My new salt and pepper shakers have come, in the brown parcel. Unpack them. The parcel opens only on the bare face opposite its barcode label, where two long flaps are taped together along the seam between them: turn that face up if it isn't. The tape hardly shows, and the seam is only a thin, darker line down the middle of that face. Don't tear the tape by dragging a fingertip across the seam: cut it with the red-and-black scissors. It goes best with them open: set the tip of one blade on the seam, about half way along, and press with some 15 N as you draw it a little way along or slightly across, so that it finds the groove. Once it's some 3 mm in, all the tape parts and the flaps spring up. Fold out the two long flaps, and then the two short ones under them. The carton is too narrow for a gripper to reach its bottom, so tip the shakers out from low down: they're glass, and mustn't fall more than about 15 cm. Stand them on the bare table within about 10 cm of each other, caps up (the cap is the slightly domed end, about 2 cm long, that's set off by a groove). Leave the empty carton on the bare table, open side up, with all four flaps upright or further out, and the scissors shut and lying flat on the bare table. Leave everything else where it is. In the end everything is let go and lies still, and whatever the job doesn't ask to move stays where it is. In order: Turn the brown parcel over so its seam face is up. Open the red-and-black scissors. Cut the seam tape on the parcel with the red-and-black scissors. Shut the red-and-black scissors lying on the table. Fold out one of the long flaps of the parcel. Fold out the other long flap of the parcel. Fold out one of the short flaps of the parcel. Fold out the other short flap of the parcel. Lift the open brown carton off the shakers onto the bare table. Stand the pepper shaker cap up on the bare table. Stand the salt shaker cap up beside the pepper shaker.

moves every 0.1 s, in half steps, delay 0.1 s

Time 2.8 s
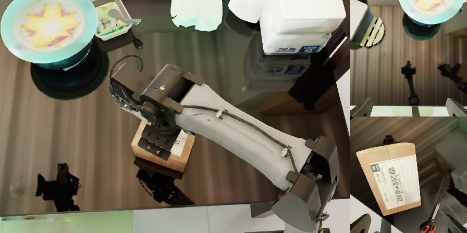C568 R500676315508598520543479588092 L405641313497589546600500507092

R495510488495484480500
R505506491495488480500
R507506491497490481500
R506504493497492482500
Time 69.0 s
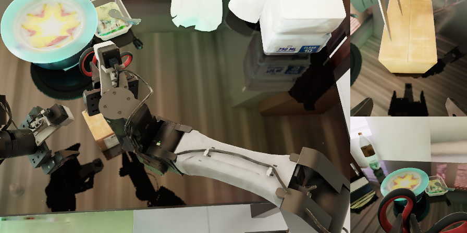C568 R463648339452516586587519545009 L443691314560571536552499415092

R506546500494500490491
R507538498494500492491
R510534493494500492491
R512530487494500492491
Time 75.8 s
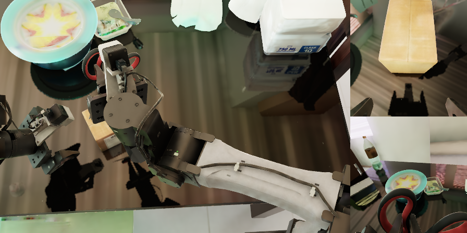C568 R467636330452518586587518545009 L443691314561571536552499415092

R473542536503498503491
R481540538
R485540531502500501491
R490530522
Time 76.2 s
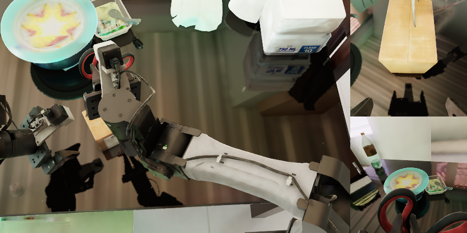C568 R464643335452519586587518545009 L443691314561571536552499415092

R491524518
R493524517504500501491
R494524513
R497522510
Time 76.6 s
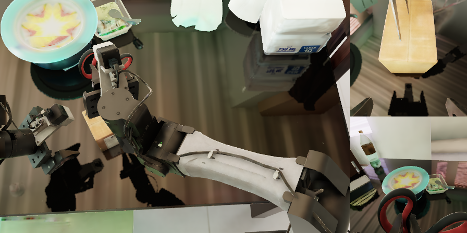C568 R463647337452519586587519545009 L443691314561571536552499415092

R500522506
R500520506
R500520506
R500520506502500499491
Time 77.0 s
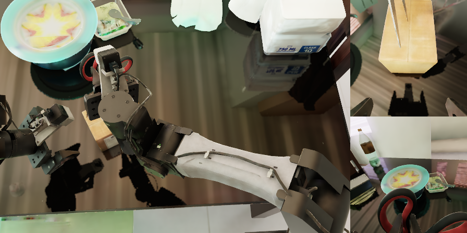C568 R463650337452518586587519545009 L443691314561571536552499415092

R500514506
R500510506
R500506506
R500506506
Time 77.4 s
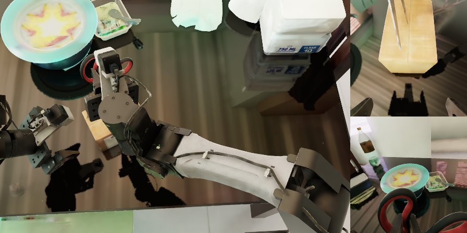C568 R463651337452519586587519545009 L443691314561571536552499415092

R500506506
R500506506
R501508504
R501506502
hold
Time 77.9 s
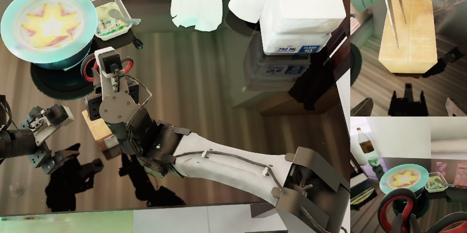C568 R463652338452518586587518545009 L443691314561571536552499415092

hold
hold
hold
hold
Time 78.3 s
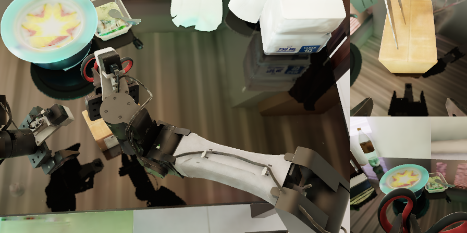C568 R463651338452518586587518545009 L443691314561571536552499415092

R500506500499500498491
R501512498497500495491
R502520499496500493491
R503528497494500490491
R506532493494500490491
R508536492493500488491
R510538486493500488491
R513538483493500488491
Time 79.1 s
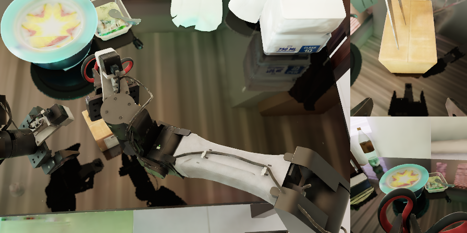C568 R463652338452517586587518545009 L443691314561571536552499415092

R514538479492500485491
R517540478492502485491
R519540476490502483491
R520542474490502483491
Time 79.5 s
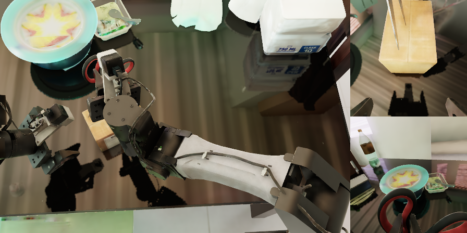C568 R464652337451516586587519546009 L443691314561571536552499415092

R521544471489502480491
R521546469489502480491
R522548467488500478491
R520552464486500475491
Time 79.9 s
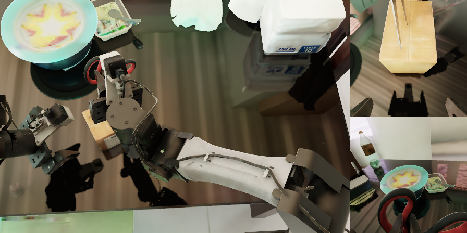C568 R465652336451515586587519546009 L443691314561571536552499415092

R517560469485500473491
R515566475485500471491
R514572479484500468491
R514576481483500466491
R512576480483500466491
R511580484483500466491
R510584488481500465491
R507586490481500464491
R507586491481500464491
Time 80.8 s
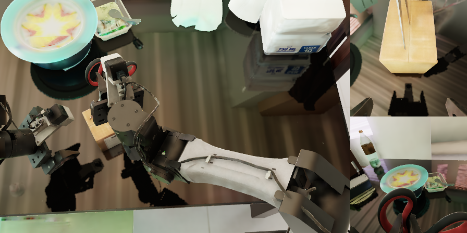C568 R465652336451516586587519546009 L443691314561571536552499415092

R506590493481500464491
R506588493481500464491
R507588491481500465491
R507588490481500465491
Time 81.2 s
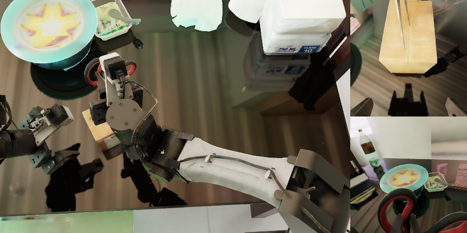C568 R464652336451516586587518546009 L443691314561571536552499415092

R507588490483500466491
R507588490483498466491
R507588490483498466491
R509588490483500466491
R507588490483500466491
R511600489480498461491
R517612490479500457491
R522628489476500452491
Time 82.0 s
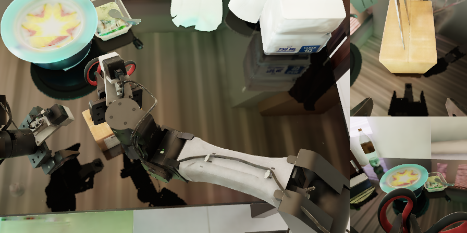C568 R464652336451516586587518546009 L443691314561571536552499415092

R524640488475498447491
R526646489474498445491
R527646487474498445491
R527646487474498445491
R527646487474500445491
R527646487474500445491
R527646487474498445491
R527644487474498445491
R527644487474498445491
R527646487474498445491
R527644487474498445491
R527644487474500445491
R527646487474500445491
R527644487474498445491
R527644487474498445491
R500500500500500500491
hold
R500508500
R500510500
R502522499496500493491
R503536497493498488491
R504558493489498480491
R507580490485498473491
R510602488482496468491
R511622484478496461491
R507630481476494460491
R507636477474492459491
R503638474473492461491
R500640471472490461491
R501642473472490461491
R503640474472490461491
R503640474472490461491
R503640474472490461491
R503630476473492463491
R504622478476494466491
R505602483480496469491
R504582487483498472491
R505564491486500477491
R504546495491502481491
R502528499492502485491
R502512501494502490491
R502500499496502493491
R502488499497502495491
R505482491495502495491
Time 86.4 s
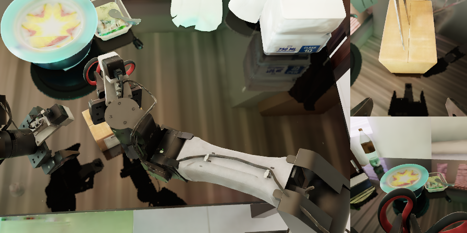C568 R464652336451517586587518546009 L443691314561571536552499415092

R508478488497502495491
R514470479497502495491
R521464471
R525448461497502495491
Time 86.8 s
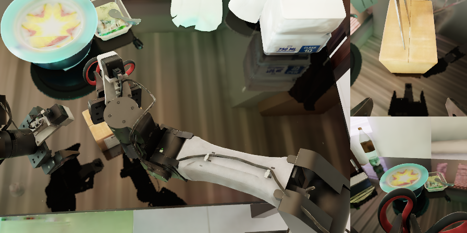C568 R464652336451518586587517546009 L443691314561571536552499415092

R529434454495502495491
R528420460499504498491
R524402474501506504491
R522402488504508509491
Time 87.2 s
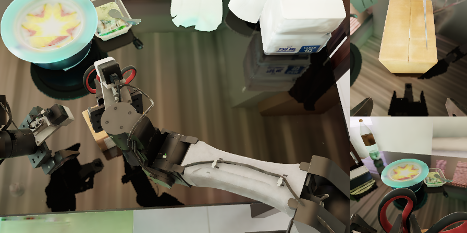C568 R465650331451523584587513547009 L443691314561571536552499415092

R523412492505508512491
R524426490505506512491
R524432490503506511491
R522430489504506514491
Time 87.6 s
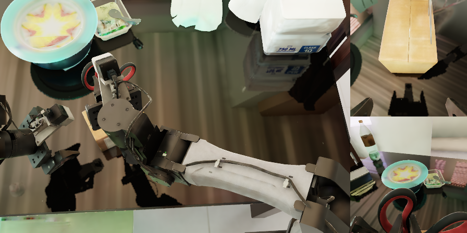C568 R465648331452524584587512547009 L443691314561571536552499415092

R522428489504506514491
R519430491504504514491
R512446493503504511491
R507474498502502507491
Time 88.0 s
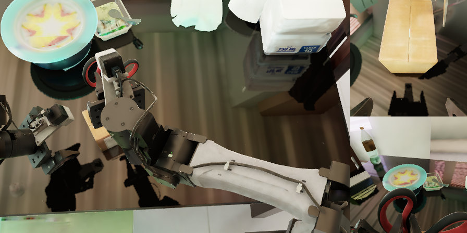C568 R467639330452519586588516545009 L443691314561571536552499415092

R500504500
R496520501
R496520501
R496520501
R496518501
R496518501
R496518501
R496518501
R496516501
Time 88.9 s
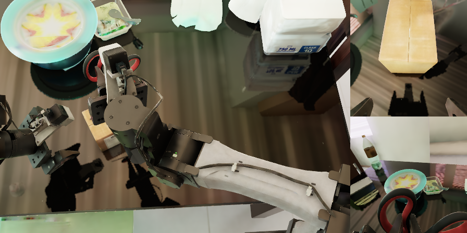C568 R468637330452518586588517545009 L443691314561571536552499415092

R496514501
R496510501
R496508501
R496504501
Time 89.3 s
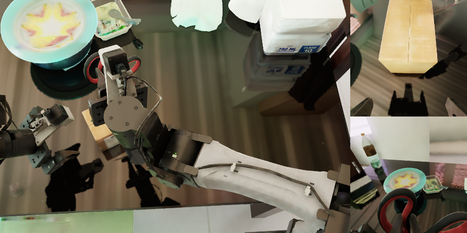C568 R468639330453519586588516545009 L443691314561571536552499415092

hold
hold
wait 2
R491502510 L495500496
R482508520503498505491 L490500493500502500500
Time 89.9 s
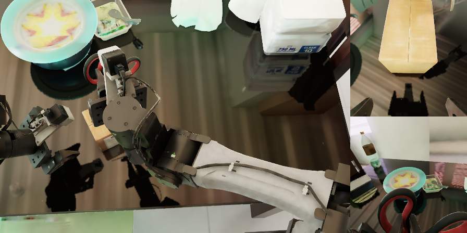C568 R468640330453519586588516545009 L443691314561571536552499414092

R473524538 L481500486
R469532551503498505491 L471500477
R480528550 L473498478
R486514542504500507491 L481496478
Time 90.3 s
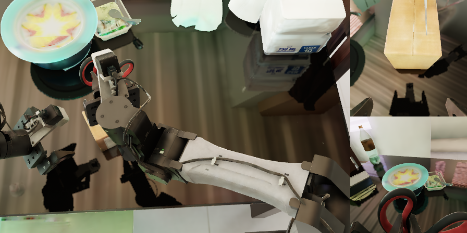C568 R463651335453522585588515545009 L438692314559572538553501415092

R492496523506500510491 L495494482499504496500
R495492511506500510491 L502492486
R499500510505500505491 L505492491
R502510509 L505492491
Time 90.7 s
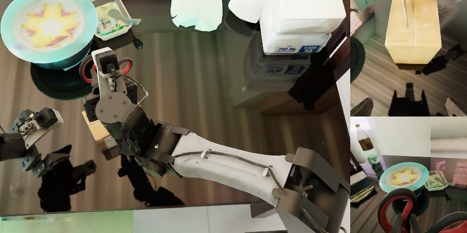C568 R462652337452520586588517545009 L437692313559572537553500415092

R502514507501500498491 L505492491
R502516507 L505492491
R503524505498500493491 L502494492
R505532504496500491491 L502496494
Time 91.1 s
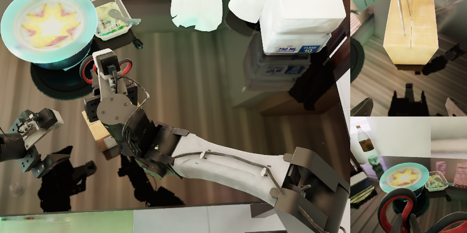C568 R462652337452519586588517545009 L438691312560571537552500415092

R508536500495500488491
R509540496495500488491
R513542491496500486491
R516544488494500486491
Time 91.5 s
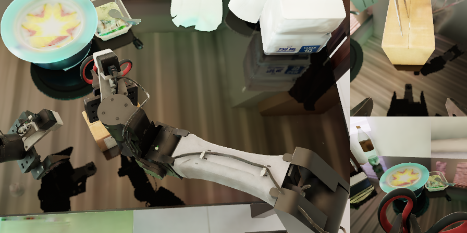C568 R462652337452518586587518545009 L438691311561570536552499414092

R520544487494500484491
R521546483493500481491
R522546481491500481491
R523550477491500479491
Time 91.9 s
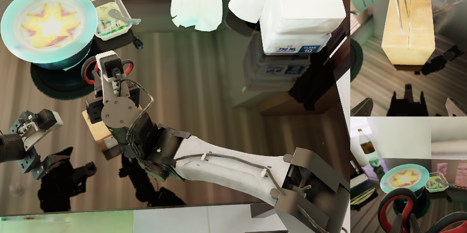C568 R463652337452516586587519545009 L438691311561570536552499414092

R524550475489500478491
R524550474490500476491
R522552473489500474491
R523556471489500472491
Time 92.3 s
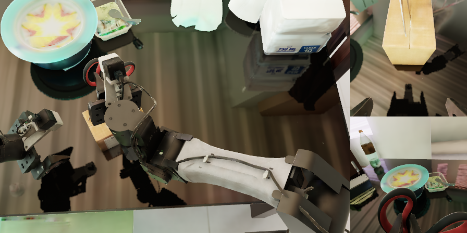C568 R464652335451516586587519546009 L438691311561570536552499414092

R522566475486500469491
R519576478484498467491
R515582483483498464491
R514590487482498462491
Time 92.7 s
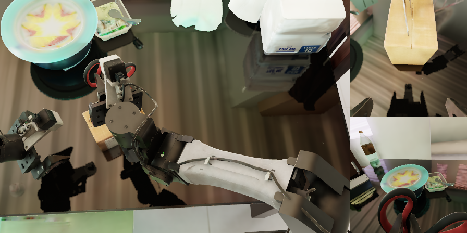C568 R464652335452515586587519545009 L438691311561570536552499414092

R512596493482498460491
R509602496480498459491
R507612498479496457491
R506620500477496456491
R509618496477496456491
R513624497476500454491
R516628496476502454491
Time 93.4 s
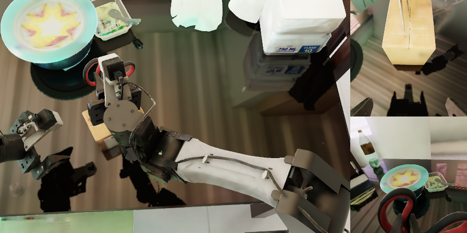C568 R464652336452516586587519545009 L438691311561570536552499414092

R519634497476502452491
R519634497476510452491
R521638498476516452491
R522636496476524452491
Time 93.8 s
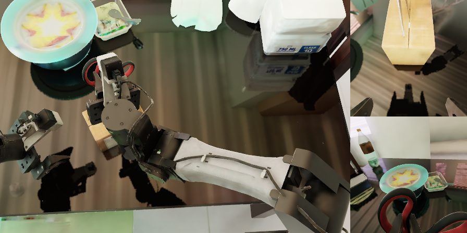C568 R463655337454519587589517543009 L438691311561570536552499414092

R524618494481526457491
R523570494490528468491
R524564494492530471491
R526564497492532471491
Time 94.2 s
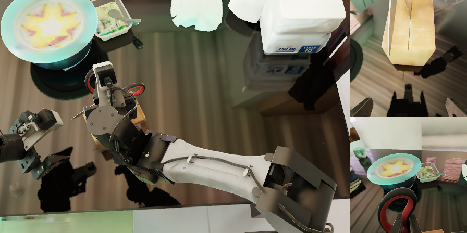C568 R463662336465525590594511534009 L438691311561570536552499414092

R525564499491532473491
R526564503491530473491
R526564503493530473491
R526564505492524475491
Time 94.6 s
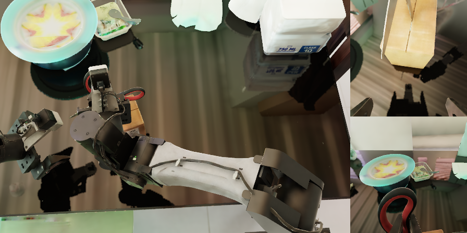C568 R463662335475526593597509523009 L438691311561570536552499414092

R524562505492522475491
R524562505492516477491
R524562505490514476491
R524562505490510476491
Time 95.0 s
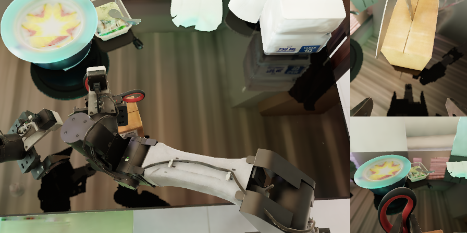C568 R463662335480525595598509518009 L438691311561570536552499414092

R524562505490510476491
R524562505490510476491
R520560502492508477491
R518558501492506477491
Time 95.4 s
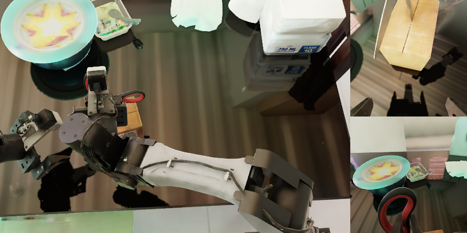C568 R463662335481525595598509517009 L438691311561570536552499414092

R518558501490504476491
R518558501490504476491
R515546500493504481491
R508534500493502488491
R506520502494500490491
R502506501495500495491
R501494502495500495491
R502482507495500495491
R502472509495500495491
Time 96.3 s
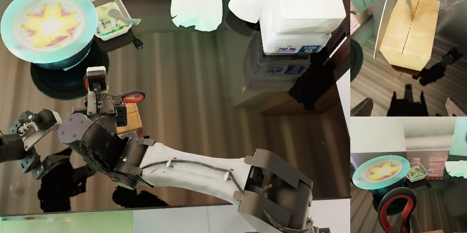C568 R462662335481526595598509517009 L438691311561570536552499414092

R503460511
R503452511
R504448514
R508450508
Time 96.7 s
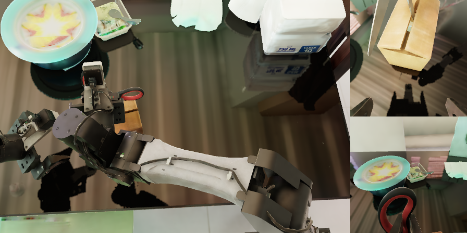C568 R462658336482527595598508517009 L438691311561570536552499414092

R510452501
R512454493
R515450485
R517438478
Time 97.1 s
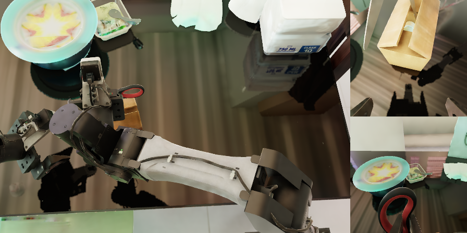C568 R462658336483529594599505516009 L438691311561570536552499414092

R521426471
R519402468505500505491
R521376469506502508491
R525360478507504512491
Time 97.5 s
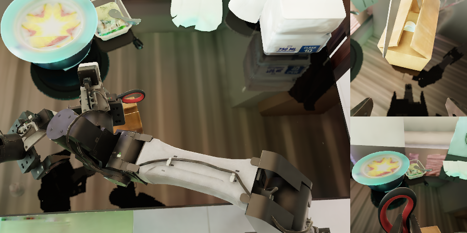C568 R461658333482532593598502518009 L438691311561570536552499414092

R527358485508506515491
R534384491507506512491
R534410491506506508491
R534428491507504506491
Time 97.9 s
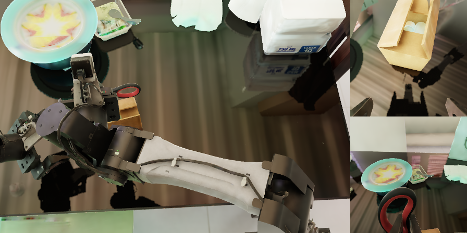C568 R461649332481530593598505518009 L438691311561570536552499414092

R531428492507504506491
R531426492506504508491
R531426492506504508491
R527430493506504508491
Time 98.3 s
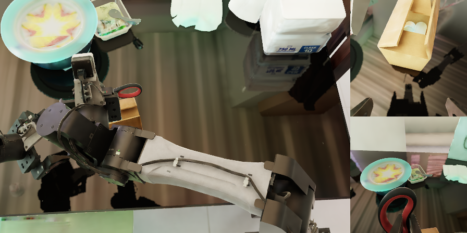C568 R462647332482530594598505518009 L438691311561570536552499414092

R520442495506504508491
R509466496503502503491
R501496498
R496514501
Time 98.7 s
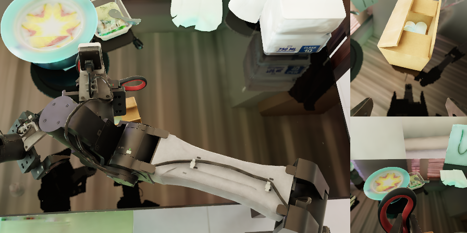C568 R465637331482526595598509516009 L438691311561570536552499414092

R496518501
R493516502
R493514502
R493514502
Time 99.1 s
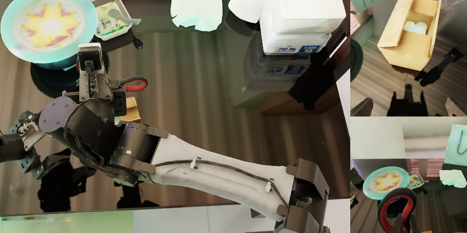C568 R465638331483527595598508516009 L438691311561570536552499414092

R493514502
R493514502
R493514502
R494512500
R494512500
R496512501
R496508501
R498504501
hold
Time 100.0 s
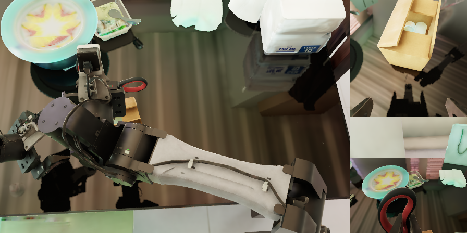C568 R465639331483527595598507516009 L438691311561570536552499414092

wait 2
R512518493490496497491
R527536485479494492491
R554550478468490489491
R578550474460488489491
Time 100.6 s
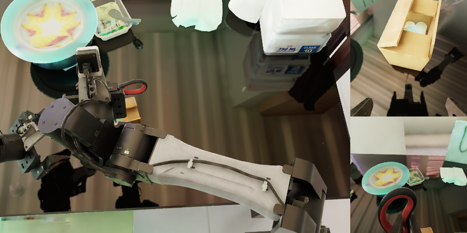C568 R465645329481534592598503519009 L438691311561570536552499414092

R575524477466492495491
R587504487468496501491
R593504489470496504491
R593516489468496501491
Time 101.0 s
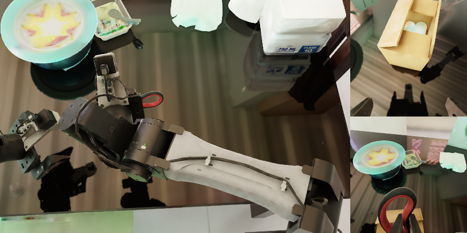C568 R475651328479550584597501523009 L438691311561570536552499414092

R594524491469496500491
R590528492469494500491
R590536490468492497491
R590534492468492495491
